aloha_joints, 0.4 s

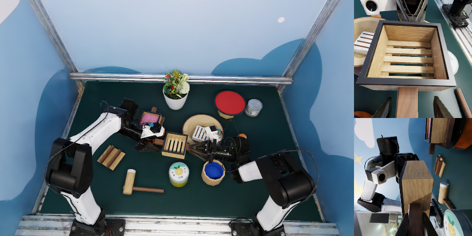R joints 19 102 26 74 -63 88, 280 -49 158, 15 99 0, 0 0 -100, 16. L joints -14 104 76 -57 57 81, 298 85 145, -16 -81 -57, -99 17 5, 51. Camera -80 7 901, 56 1 -83, 3 -100 1
[-0.241, 1.817, 1.328, -0.996, 0.987, 1.419, 0.54, 0.336, 1.775, 0.461, 1.286, -1.092, 1.539, 0.17]

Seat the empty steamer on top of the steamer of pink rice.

[-0.241, 1.801, 1.355, -0.994, 0.979, 1.418, 0.55, 0.336, 1.775, 0.461, 1.286, -1.092, 1.539, 0.00]
